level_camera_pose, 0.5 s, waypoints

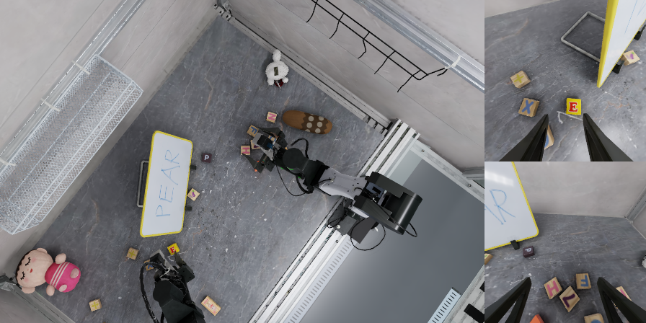R 36 1121 144, -79 38 48, 52 1 85, 93. L -224 1149 -218, -36 74 56, 84 0 54, 51. Camera 1210, 0 100 8, 100 0 0
R509780286421538548552501585093 L444787195464574556584500554051

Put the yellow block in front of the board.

L445789199468575557587500549050
